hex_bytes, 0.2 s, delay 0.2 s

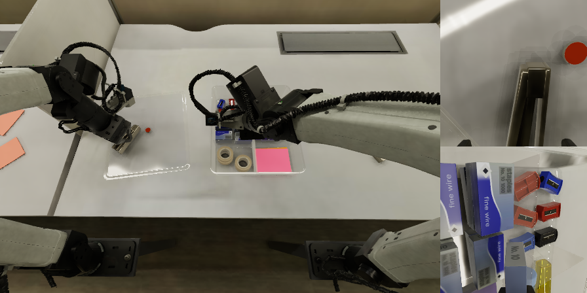R 66 468 304, -12 82 56, -3 -57 82, 12. L -300 499 270, 5 99 11, 90 0 -43, 62. Camera 548, -1 91 42, 100 1 0

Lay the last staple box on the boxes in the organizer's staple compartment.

8067DC8278078057E1FFF7FB8037FC80080080056A
